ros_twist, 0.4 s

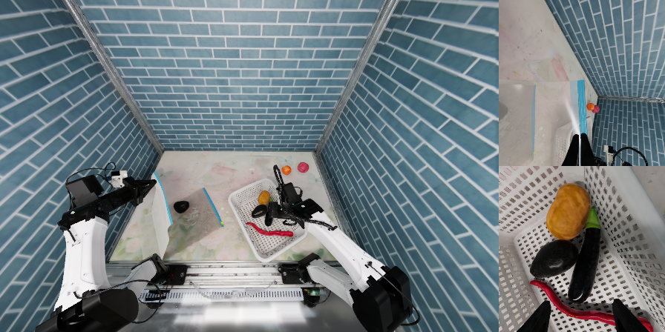R 235 -191 122, 39 22 -90, 1 -97 -23, 57. L 286 325 285, 80 -45 -40, 24 -37 90, 3. Camera -57 -61 801, 64 -1 -77, -1 -100 1

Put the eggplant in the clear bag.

right_twist: {linear: {x: -0.062, y: 0.067, z: -0.003}, angular: {x: -0.31, y: -0.32, z: -0.42}}
right_gripper: {position: 0.052}
left_twist: {linear: {x: 0.000, y: 0.000, z: 0.000}, angular: {x: 0.00, y: 0.00, z: 0.00}}
left_gripper: {position: 0.000}
